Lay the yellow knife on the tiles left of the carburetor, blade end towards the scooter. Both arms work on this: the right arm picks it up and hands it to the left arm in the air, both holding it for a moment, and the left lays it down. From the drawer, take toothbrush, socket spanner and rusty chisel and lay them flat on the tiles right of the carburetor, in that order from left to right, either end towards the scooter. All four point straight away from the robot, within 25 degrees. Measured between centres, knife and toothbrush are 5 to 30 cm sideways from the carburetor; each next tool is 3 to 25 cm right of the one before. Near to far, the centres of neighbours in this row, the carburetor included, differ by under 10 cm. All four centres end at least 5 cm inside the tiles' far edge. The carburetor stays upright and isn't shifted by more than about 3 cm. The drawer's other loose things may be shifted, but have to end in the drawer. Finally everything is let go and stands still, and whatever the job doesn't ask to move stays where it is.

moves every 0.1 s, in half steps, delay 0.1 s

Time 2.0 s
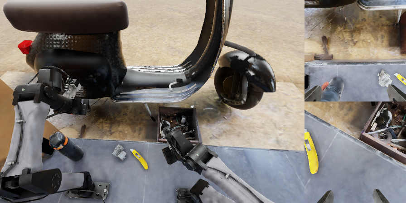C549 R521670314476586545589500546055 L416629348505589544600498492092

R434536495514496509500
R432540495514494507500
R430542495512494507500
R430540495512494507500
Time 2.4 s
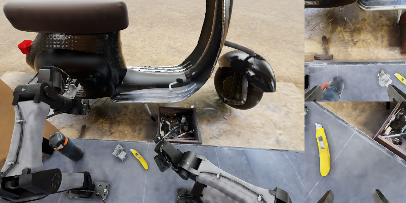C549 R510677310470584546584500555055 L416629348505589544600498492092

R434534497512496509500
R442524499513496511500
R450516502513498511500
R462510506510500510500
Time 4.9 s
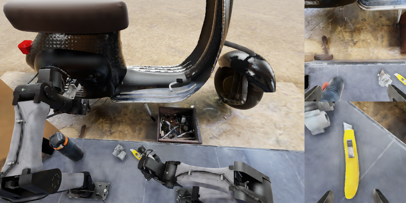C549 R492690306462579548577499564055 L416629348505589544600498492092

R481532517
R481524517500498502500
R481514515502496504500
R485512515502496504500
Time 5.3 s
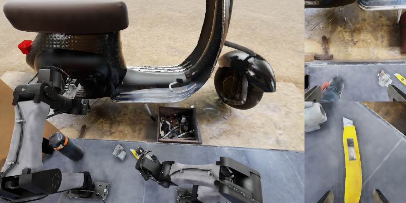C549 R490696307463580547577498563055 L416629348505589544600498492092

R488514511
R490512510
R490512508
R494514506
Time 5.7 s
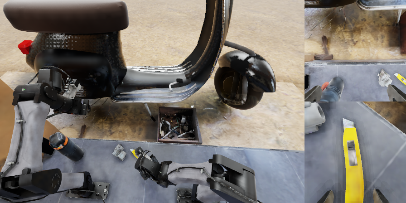C549 R489698308463579548577498563055 L416629348505589544600498492092

R496512504
R498508504
R496502504
R496500504
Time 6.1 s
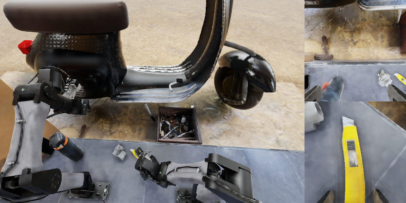C549 R488700308462579548577498563055 L416629348505589544600498492092

hold
hold
hold
hold
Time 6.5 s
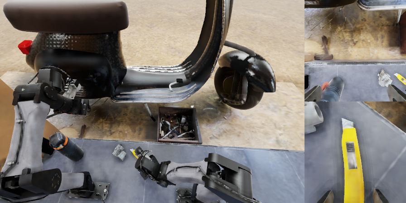C549 R488700309462579548577498564055 L416629348505589544600498492092

hold
hold
hold
hold
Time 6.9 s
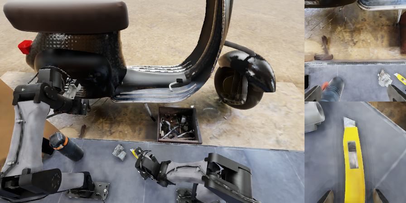C549 R488700309461579547576498565055 L416629348505589544600498492092

hold
R500498502500500500460
R500498500500500502460
R500498500500500500465
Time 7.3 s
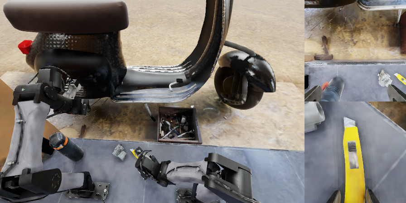C549 R488700309461579547576499565032 L416629348505589544600498492092

R498498500500500500474
R500498500500500500474
R500498500500500500474
R498490500 L524516495492494498462
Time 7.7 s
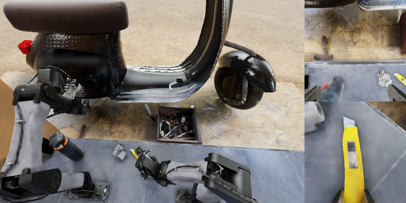C549 R488700309461579547576499565027 L416629348505589544600498492092

R500482500500502500490 L548532492484486497462
R500472500500504500490 L565548487476480495481
R500462500 L567554485470472493500
R498456502500506502490 L553552483470468495500
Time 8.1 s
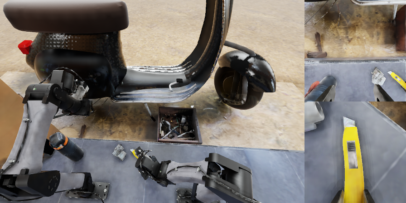C549 R489700309462580546576498565027 L425633347507592539600495493055

R494446506502508504490 L551556480468466498500
R492442508502510506490 L553558475466464498500
R494442510502512504490 L551554474468466498500
R497442512502514504490 L553556473466466498500
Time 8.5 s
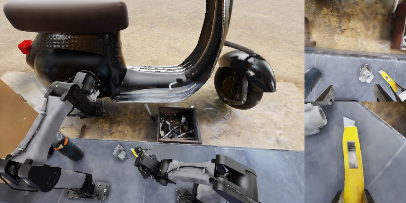C549 R489695309463581546577498564027 L436640346506596528600492505055

R499442516504514504490 L555556473466466500500
R501444516504514504490 L553552473468470500500
R501442520504514504490 L555554469466470500500
R501440524504514504490 L556554467464468500500
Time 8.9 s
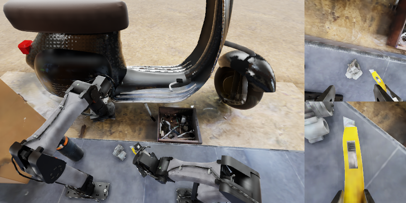C549 R488691309464581547578499562027 L447647345506598516598491517055

R501442528504514504490 L555552467464470498500
R504444532506516504490 L558554467462470498500
R504448532506516504490 L562552465462470496500
R503450530506514504490 L562546467466472496500
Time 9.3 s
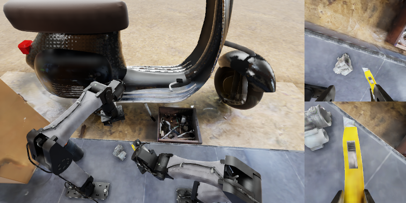C549 R488686312466581548580499559027 L456656344506600503595494530055

R503454530504514504490 L563542469466474496500
R503460528504512504490 L557534473470474495500
R501464524504510502490 L553528477474476495500
R501468520504510502490 L547520482480480495500
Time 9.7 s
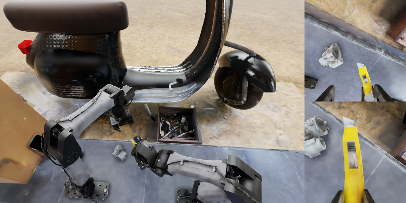C549 R488683315467581549583499556027 L465664340507599489592498540055

R499472516504508502490 L539510488484484495500
R501474516504508502490 L536506492488486495500
R501478516504508502490 L532506492488488497500
R501476516504508502490 L528506491488490497500
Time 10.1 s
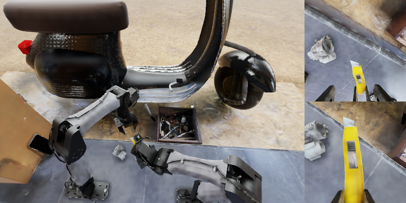C549 R488681316468580550583499555027 L470667339509598483588499547055

R499476516504508502490 L526506491488492497500
R499476516504506502490 L524506491488492497500
R499478516504506502490 L524506491490494496500
R499478516504506500490 L524504493490494498500
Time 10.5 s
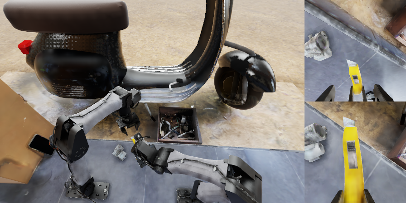C549 R488681317468580550584499555027 L473668338511597480587500550055

R499480514504506500490 L520500493492496498500
R497480512504506500490 L514498493492496498500
R498482510504506500490 L510496492492496498500
R500484510504506500490 L508496492494498498500
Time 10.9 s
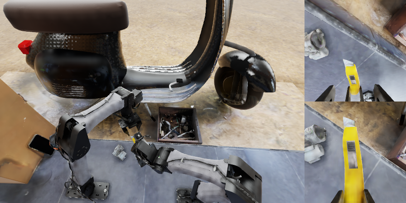C549 R488680318468580551584499554027 L475669338512597479586500551055

R500482510504506500490 L506496494494498500500
R500484510 L506496494494498500500
R500490506 L504498494494498500500
R502498504 L500500490494498502500
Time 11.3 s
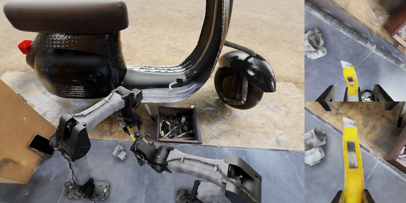C549 R487678319468579552585499553027 L476669339513597479586499551055

L497500488494500502500
L496498490
L496498492
L496498494
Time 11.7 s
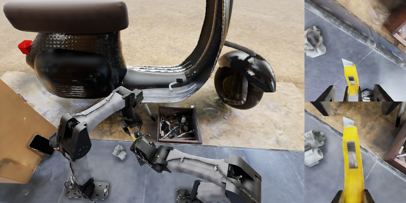C549 R488678319470579553585498552027 L476669338513597478586500552055

L496500496
hold
hold
hold
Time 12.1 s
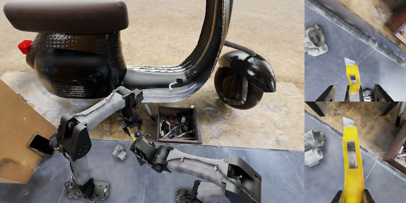C549 R488678319470579553585498552027 L476669338513596477586501552055

hold
L502518492500498500500
L501532486
L503542482
L508528492506496496500
L512518501510496494500
L512514505512496491500
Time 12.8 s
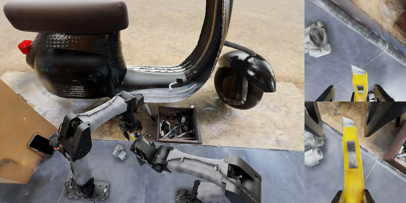C549 R488678319470579553585498552027 L475675334509596472585507552055

L512512503512496491500
L512510501512496491500
L512504503512496491500
L512504503512496491500
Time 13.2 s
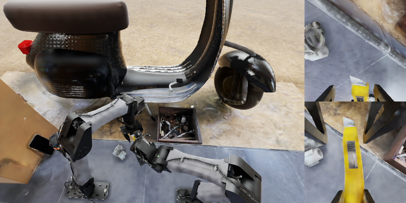C549 R488678319470579553585498552027 L475679333509596472585508553055

L510504506512498491500
L510504504512498491500
L508498506512498491500
L508494508512498491500
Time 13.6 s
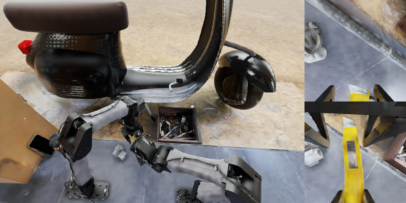C549 R488678319470579553585498552027 L476681332509596472585507553055

L508490508512498491500
L506490508510498492500
L506488506510498492500
L506490506510498492500
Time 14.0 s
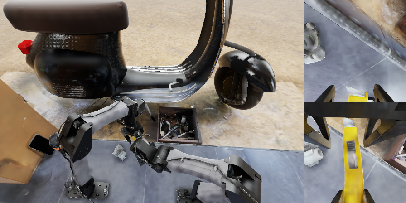C549 R488678319470579553585498552027 L476681332510596473584506553055

L506490506508498494500
L504494506506500496500
L504500504
hold
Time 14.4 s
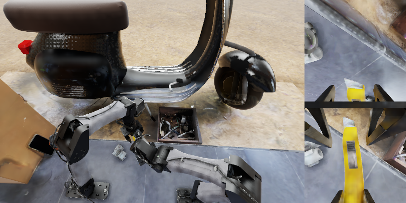C549 R488678319470579553585498552027 L477680333513596477584502554055

hold
hold
hold
L498502498498500500460
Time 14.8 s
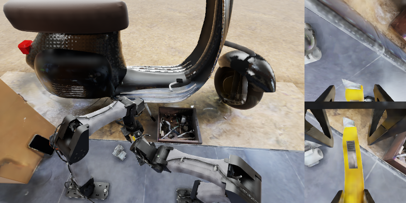C549 R488678319470579553585498552027 L477680333513596477584501554055

L498502498498500500460
L498500498500500500465
L498500498500500500477
L498500498500500502477
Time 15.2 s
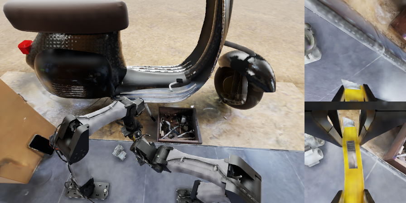C549 R488678319470579553585498552027 L477680333513596477584501554024

L498500498500500502477
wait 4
R500498500500500502520
R500498500500500502520
R500498500500500502518
hold
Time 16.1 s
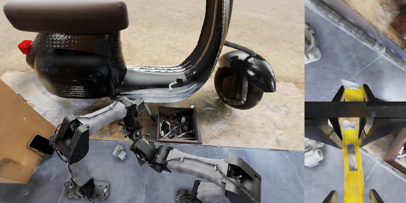C549 R487678319469579553585499552046 L477680333513596477584501554024

R504502496 L496498502
R504502496 L496498502
R517478485 L478498501500506500490
R533454474 L458498500500514500490
R531458476 L462498498500514500490
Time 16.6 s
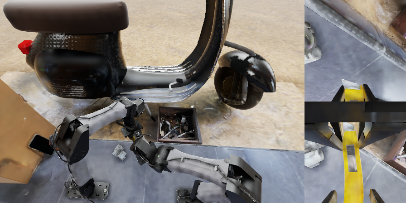C549 R488677319468578553585499552046 L477680332513596477585501553024

R540474500490514498500 L440496499500522500490
R545496526482526497500 L426496496500530500490
R539504524482524495500 L434498493498528502490
R540516534480526497500 L430496493498532502490
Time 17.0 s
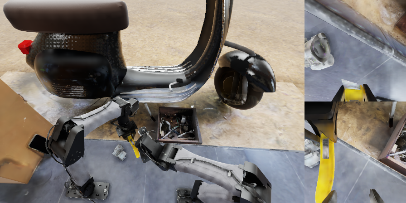C549 R494671321470578555589502545046 L468680333512597477588500547024

R538528542476528497500 L428496493498536500490
R536528542476526497500 L430498491498532500490
R536526546476528499500 L422496492498534502490
R534524546476526501500 L421496490498538502490
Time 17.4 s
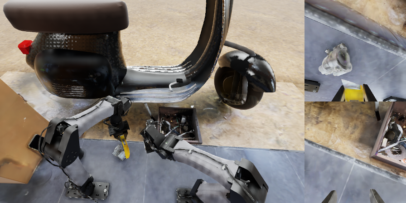C549 R500674330479583552595505530046 L458680333509597476593500536024

R532522541478524501500 L429498489496534502490
R534526544476526501500 L425498488496534502490
R534526544474528501500 L421498488496538502490
R530524541476524501500 L429498487496534502490
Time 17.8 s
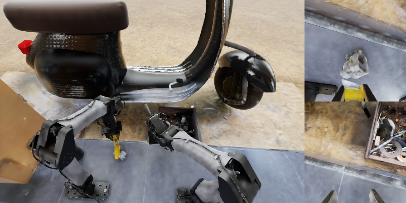C549 R506676339485586548598509515046 L448679333506597476597500523024

R534528542476526501500 L427500487496536502490
R534530542474528501500 L427504487496540502490
R530528537476526501500 L435506487496534502490
R534534538474528501500 L437514487496536502490
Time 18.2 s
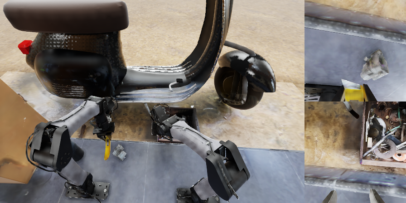C549 R512679350490589544599511499046 L438680333503597476599500510024

R536540536472532503500 L441524489496538500490
R529536529474526501500 L454522492498532500490
R529546527472528501500 L458542502500524500490
R527552523470530503500 L464562510504518500490
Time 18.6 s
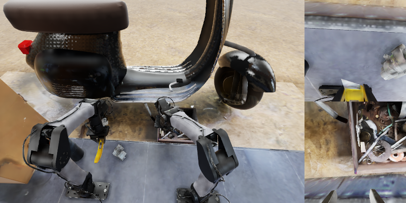C549 R517682359495592538598513483046 L430683330499596473600500497024

R521546517472526503500 L471558511504512500490
R527558515470532501482 L479564517506508500490
R525566515468536504482 L489572521506508500490
R527582519466542504491 L493572516502506500490
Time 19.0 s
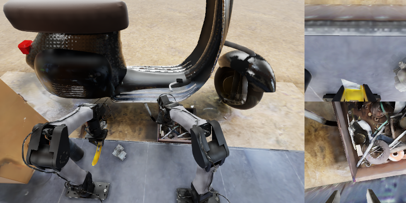C549 R521688365498595531594513468033 L426690329498597474600500494024

R529594515464544504500 L493562516
R520574495470532501500 L493542518
R512574489470532503500 L493534516
R509578488470534503500 L492532510
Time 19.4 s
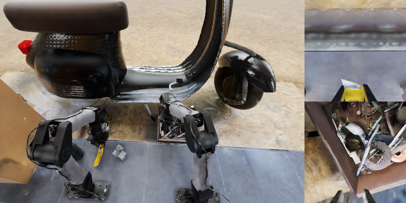C549 R525699371501598522586511449029 L426697330498597475600500493024

R510572492472530503500 L492530506
R513578481470530501500 L492526502
R511570477472528501500 L492522502
R507564480474526501500 L492520502
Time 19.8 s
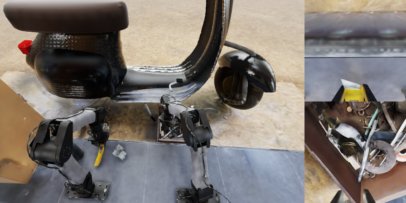C549 R526708374501599515577509437029 L426698331498597476600500493024

R507562478474522501500 L492518502
R507552474476518501500 L492518500
R505546472476516499500 L494514500
R505540472478514499500 L496508500
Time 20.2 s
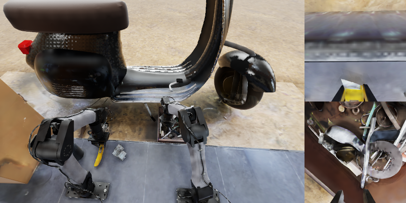C549 R527715375500599511571507430029 L425700331498597475600500492024

R505540472478512499500
R506542468476510499500
R508542466476510499500
R508542466476510499500
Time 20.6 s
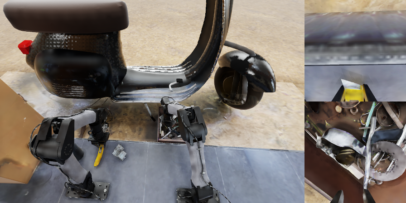C549 R527717377500600509567507426029 L425700331497597475600500491024

R506536464476508499500
R504532464478506499500
R504526462480504497500
R506524462480504497500
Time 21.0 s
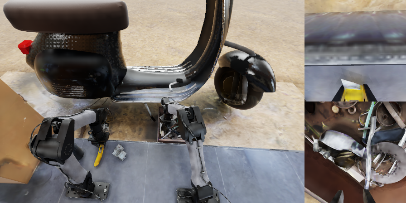C549 R527719377499600508565507424029 L425701331497597475600500491024

R506524462480504497500
R506524462480504497500
R506522464482502497500
R505514472486502499500
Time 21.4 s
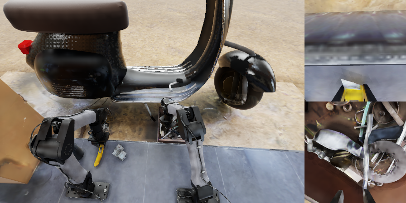C549 R527721375500600504564503423029 L425701331497597475600500491024

R501504482490500498500
R500500492
hold
hold
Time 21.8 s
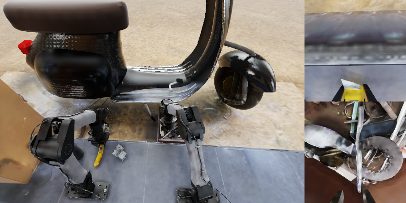C549 R528722372501600499564499423029 L425701331497597475600500491024

hold
hold
hold
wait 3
R504518498 L502500500500500500529
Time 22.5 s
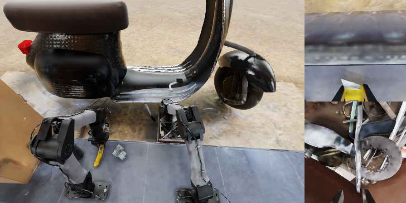C549 R528722372501600498564498423029 L425701331497597475600500491024

R510538494502496500500 L500500500500500500529
R512556491 L500500500500500500524
R516568491502494500500
R514566495502494500500 L500474500
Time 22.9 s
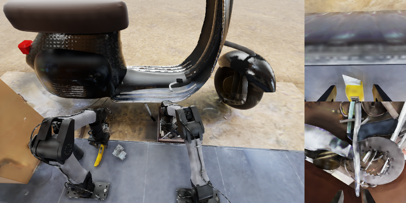C549 R528727371501600498564498423029 L425701331497597475600500491052

R510556502504494502500 L500450500
R506540504506496502500 L492422502506500500500
R504530504506496502500 L485398513516498497500
R504524502504496502500 L483400513520500497500
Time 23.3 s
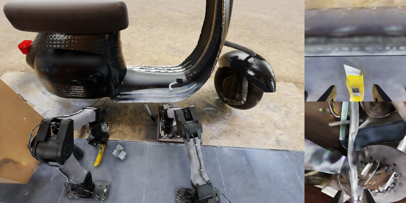C549 R529734371501600497564497423029 L424696330498596473600500492052

R506524500 L478408509520502499500
R506522496 L478422503518504499500
R506520498 L478430505518504499500
R506518498 L478434509518504499500
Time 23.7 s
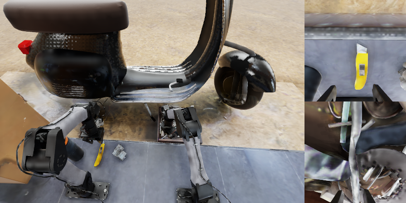C549 R529736371501600498564498423029 L422686331499598481600500494052

R506518498 L484442511518504499500
R506516496 L486450511516504499500
R506512496 L490454510516504501500
R506510498 L491456512516504501500
